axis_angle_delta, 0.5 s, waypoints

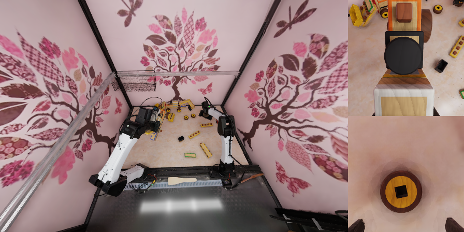R 533 -299 41, 40 -26 -88, -52 -85 2, 87. L 257 181 319, 61 -29 -74, -43 -90 0, 31. Camera -140 80 871, 64 -3 -77, -4 -100 0

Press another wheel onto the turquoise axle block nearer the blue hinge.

right position: 2.8 -1.2 -2.1; rotation: 0.12 -0.90 0.42 1.5; gripper: 8.8
left rotation: -0.44 -0.90 -0.03 0.1; gripper: 0.0
